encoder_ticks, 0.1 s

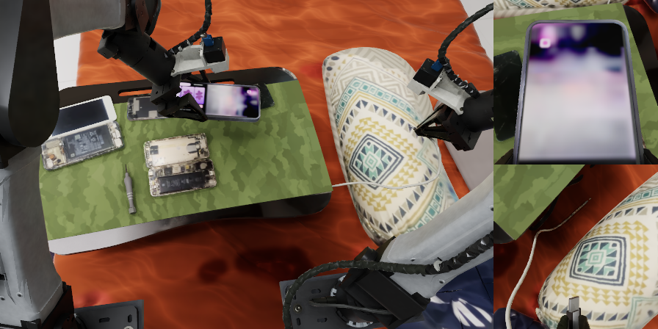R joints -49 107 71 -57 -25 -95, 264 -401 174, 28 32 -91, 72 -70 -2, 8. L joints -16 126 90 -50 41 80, 374 -11 158, -14 -65 -75, -99 15 6, 80. Camera -14 -4 689, 42 -12 -90, -13 -99 7
1493,3268,2857,1398,1764,970,8,1868,3485,3066,1479,2517,2960,80

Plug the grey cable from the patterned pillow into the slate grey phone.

1568,3212,2738,1486,1763,841,0,1826,3550,3084,1514,2527,2942,39
